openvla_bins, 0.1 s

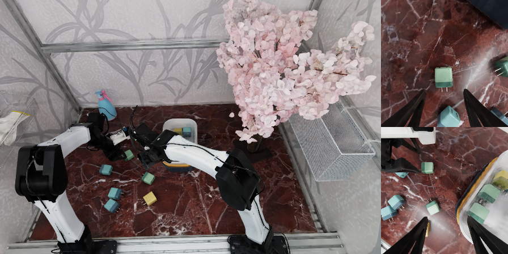R -151 119 839, -27 25 93, 80 -49 36, 74. L -322 114 950, 33 41 85, 58 62 -52, 67. Camera 873, -2 -63 -78

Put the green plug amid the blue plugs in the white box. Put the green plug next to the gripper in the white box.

125 144 134 123 125 117 204 128 128 128 128 128 128 186
